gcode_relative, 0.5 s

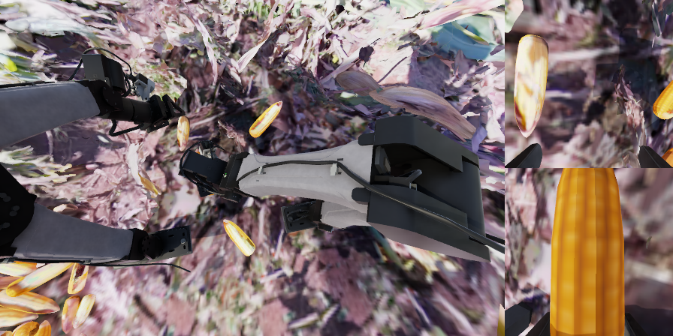R 161 69 189, 20 37 -91, 18 -92 -34, 50. L 387 155 221, 30 -49 -82, 3 -85 52, 75. Camera 48 -14 715, 24 -11 -96, -18 -98 7

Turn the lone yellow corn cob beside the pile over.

T1 G91 G1 X-7.8 Y6.9 Z-39.2 A-10.4 B-3.3 C5.8 S35.1
T2 G91 G1 X8.2 Y13.7 Z-29.9 A12.1 B-2.8 C-4.9 S74.2
